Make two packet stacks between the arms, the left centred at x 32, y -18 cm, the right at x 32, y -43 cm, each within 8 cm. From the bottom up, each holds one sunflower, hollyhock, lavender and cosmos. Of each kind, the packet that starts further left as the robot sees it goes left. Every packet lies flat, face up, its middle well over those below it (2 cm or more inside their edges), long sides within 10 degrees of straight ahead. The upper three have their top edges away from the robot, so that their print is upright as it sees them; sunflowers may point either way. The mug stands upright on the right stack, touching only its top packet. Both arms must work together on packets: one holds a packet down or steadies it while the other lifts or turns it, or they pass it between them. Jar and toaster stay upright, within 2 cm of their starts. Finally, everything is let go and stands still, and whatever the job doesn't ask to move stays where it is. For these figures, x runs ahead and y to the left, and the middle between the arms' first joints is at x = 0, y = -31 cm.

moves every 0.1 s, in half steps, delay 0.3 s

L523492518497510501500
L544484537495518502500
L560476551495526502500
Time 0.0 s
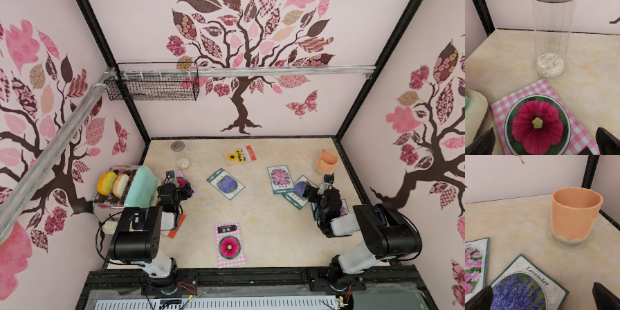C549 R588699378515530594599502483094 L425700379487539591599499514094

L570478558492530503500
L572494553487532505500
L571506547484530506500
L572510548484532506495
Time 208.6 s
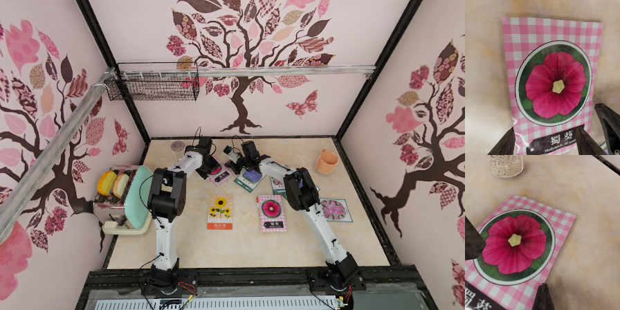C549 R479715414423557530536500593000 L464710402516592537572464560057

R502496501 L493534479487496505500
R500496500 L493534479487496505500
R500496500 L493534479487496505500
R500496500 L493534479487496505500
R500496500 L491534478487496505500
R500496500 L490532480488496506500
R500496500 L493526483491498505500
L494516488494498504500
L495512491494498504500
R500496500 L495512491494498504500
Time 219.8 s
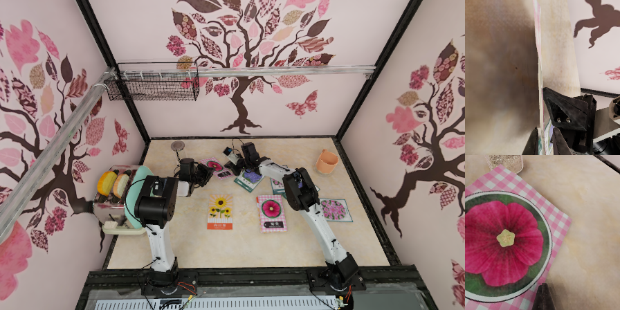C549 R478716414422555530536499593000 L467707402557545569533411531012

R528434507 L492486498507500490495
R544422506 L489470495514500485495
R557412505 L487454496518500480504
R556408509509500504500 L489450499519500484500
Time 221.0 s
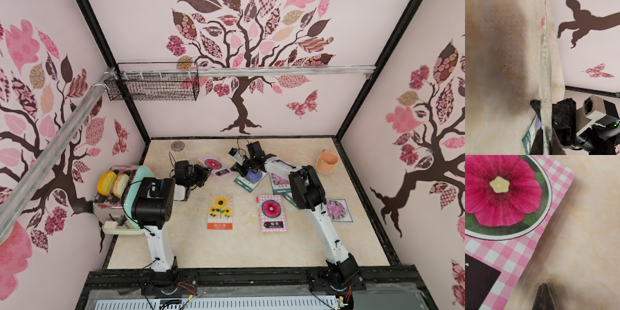C549 R487716408425563522535509593000 L465702400561533572522406525006

R510394534525502512500 L497480501507500499500
R510394536527502513500 L497480501507500499500
R510394534527502513500 L497482501507500499500
R510394536527502513500 L497482501507500499500
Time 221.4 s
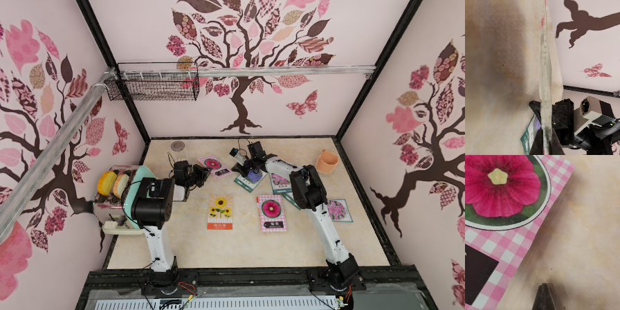C549 R488716408426563522535509593000 L464701400562532572521405524006

R510394536527502513500 L497482501507500499500
R510394536527502513500 L497482501507500499500
R510394536527502513500 L497484501507500499500
R510394536527502513500 L497484501506502501500
R510394536527502513500 L497484501
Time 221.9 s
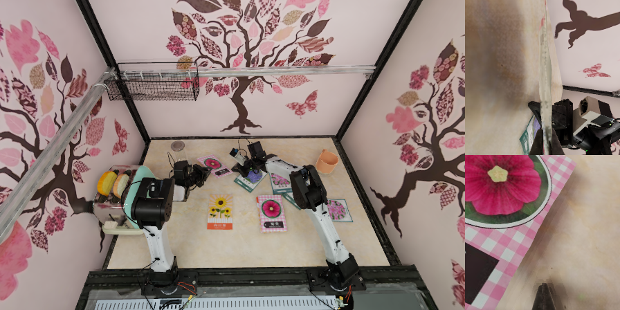C549 R488717407426563522535509593000 L464701400562532572521405524006

R510394536527502513500 L497484501
R508400535525500512500 L497484501
R502418528522500510500 L497484501
R497450516514498507500 L497486501
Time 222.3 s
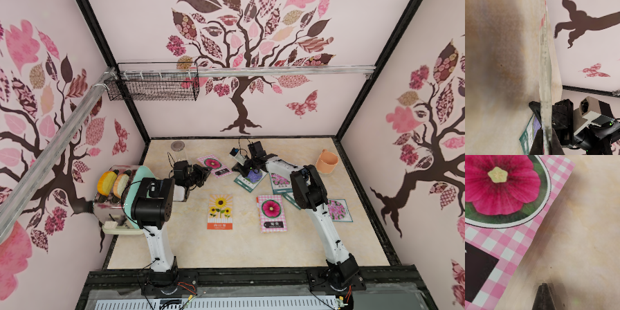C549 R489715408425563523535509593000 L464701400562531572521405523006

R492474507507498503500 L497490501
R494482504505498503500 L500496500
R494482504
R494482504
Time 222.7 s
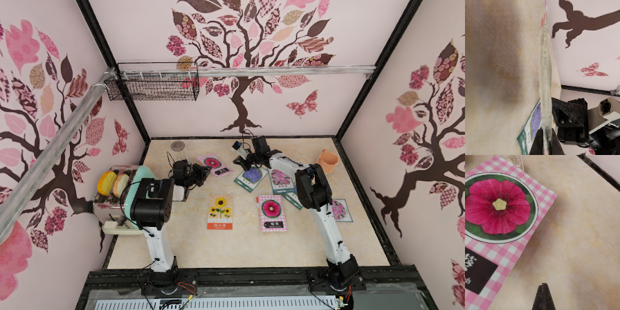C549 R490706412423558528536503593000 L464700400562530572521405522006

R494482504
R493482505
R493482505
R493482505
R494482504
R494484504
R496484505
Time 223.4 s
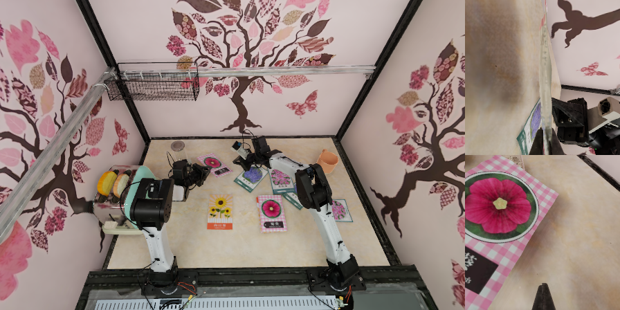C549 R490706412423557528535503594000 L464699400562530572521405521006

R496484505
R494484504
R494484504
R507476495510492498500 L502480477497510501500
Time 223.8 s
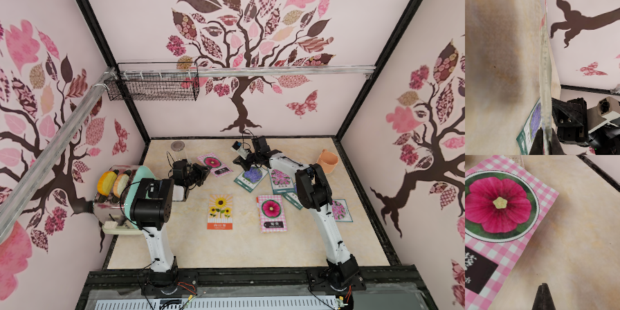C549 R490705412423557528535502594000 L464699400562530573521404521006

R519466487513484495500 L506460456496520503500
R531460477515478492500 L508442437496530503500
R530470479511482492500 L508460451496524503500
R537486473508482488500 L512486437489528504500
R540502464507478486500 L514504425482530505500
R547510454505474485500 L514498407482534505500
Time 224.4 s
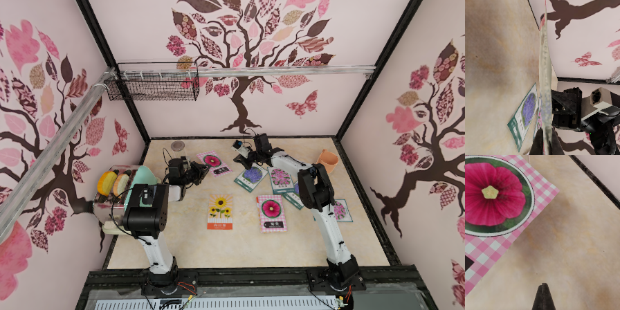C549 R491700411421556527529494596000 L464689396568527568524404515006

R538512463502480487500 L510496427487526505500
R540506464503480488500 L513502422488530503500
R541506460506478487500 L515516414485532504500
R548508452507474486500 L514518398482536505500
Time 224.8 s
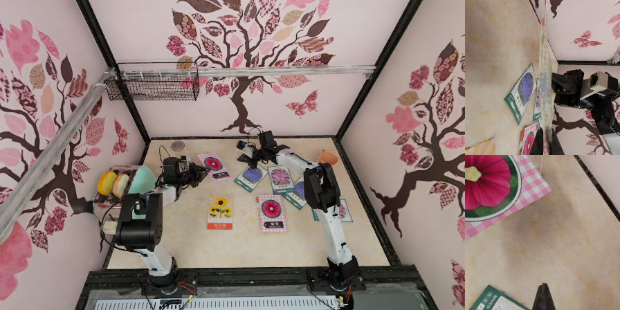C549 R497697408422558523519487597000 L465684386575530559528405512006

R536508462503480488500 L512514419485528504500
R539508461503478488500 L514520416486530502500
R540514457504476487500 L513530409486532502500
R547516449505472485500 L513534395485536504500
